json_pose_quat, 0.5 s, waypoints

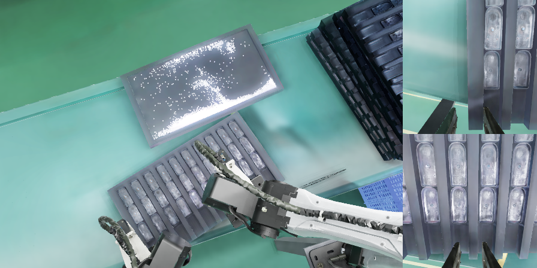R 193 -42 41, 24 5 -97, 25 -97 1, 27. L 131 190 36, 31 11 -94, 26 -97 -3, 33. Camera 143 60 860, 25 -8 -96, -31 -95 0
{"right": {"position": [0.193, -0.042, 0.041], "rotation": [0.010, -0.984, -0.126, -0.121], "gripper": 0.027}, "left": {"position": [0.131, 0.190, 0.036], "rotation": [0.035, -0.978, -0.125, -0.163], "gripper": 0.033}}

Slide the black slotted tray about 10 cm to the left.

{"right": {"position": [0.191, -0.045, 0.086], "rotation": [0.008, -0.985, -0.127, -0.118], "gripper": 0.028}, "left": {"position": [0.134, 0.186, 0.087], "rotation": [0.024, -0.977, -0.127, -0.168], "gripper": 0.034}}
